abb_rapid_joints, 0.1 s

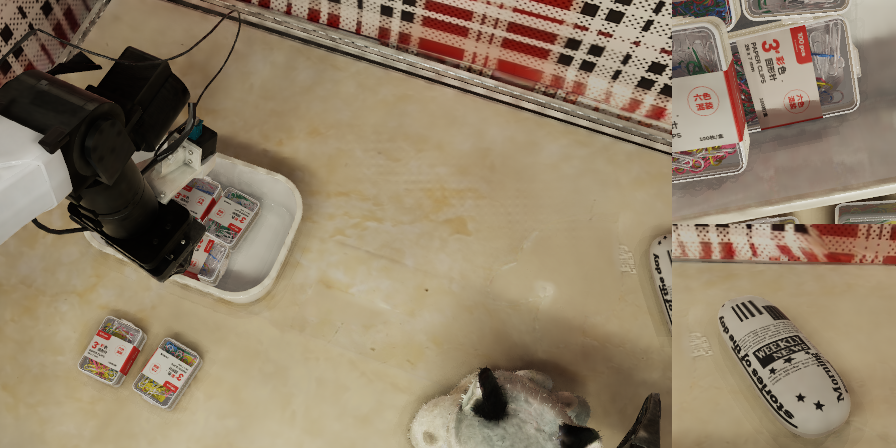R joints 3 90 15 63 4 -2, 378 -303 110, 98 -4 -22, -3 -100 5, 90. L joints -6 107 92 -73 0 8, 356 271 125, 3 -1 -100, -24 -97 1, 68. Camera 169 -13 787, 38 16 -91, 36 -93 -1
T_ROB_R: MoveAbsJ [2.5,89.9,15.2,62.7,4.2,-1.5], vmax, fine, tool0;
T_ROB_R: g_MoveTo 90.4;
T_ROB_L: MoveAbsJ [-5.7,107.2,92.4,-73.3,0.0,7.8], vmax, fine, tool0;
T_ROB_L: g_MoveTo 68.4;

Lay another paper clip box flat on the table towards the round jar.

T_ROB_L: MoveAbsJ [-2.8,110.1,96.6,-74.2,-0.1,5.7], vmax, fine, tool0;
T_ROB_L: g_MoveTo 67.4;
